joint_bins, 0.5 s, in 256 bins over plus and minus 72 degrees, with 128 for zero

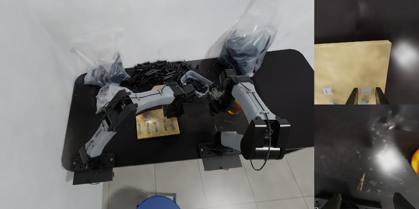R joints -6 67 47 -70 0 -21, 165 -327 92, 0 0 -100, 26 -97 0, 70. L joints -65 134 111 -66 0 -67, 192 -103 27, 0 -2 -100, 3 -100 2, 25. Camera -173 3 854, 47 -3 -88, -10 -100 -2

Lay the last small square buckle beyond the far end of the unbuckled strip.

128 128 128 128 128 128 194 129 112 128 121 128 129 70
